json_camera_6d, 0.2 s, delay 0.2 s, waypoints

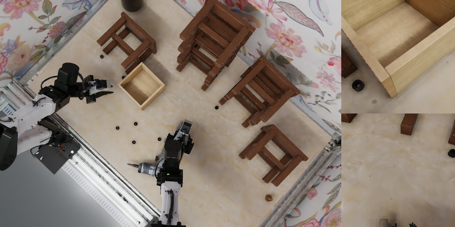R 58 58 1087, 32 -69 65, 93 37 -6, 14. L -246 -97 1105, 79 -6 61, 13 99 -7, 22. Camera 1146, 0 -13 -99
{"right": {"position": [0.058, 0.058, 1.087], "rotation": [0.197, -0.621, -0.759, 0.928, 0.368, -0.060], "gripper": 0.014}, "left": {"position": [-0.246, -0.097, 1.105], "rotation": [0.597, -0.132, -0.791, 0.129, 0.989, -0.067], "gripper": 0.022}}

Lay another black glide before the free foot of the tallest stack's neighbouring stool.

{"right": {"position": [0.124, 0.065, 1.075], "rotation": [0.242, -0.554, -0.796, 0.874, 0.481, -0.069], "gripper": 0.007}, "left": {"position": [-0.232, -0.052, 1.104], "rotation": [0.700, -0.249, -0.670, 0.250, 0.963, -0.097], "gripper": 0.021}}
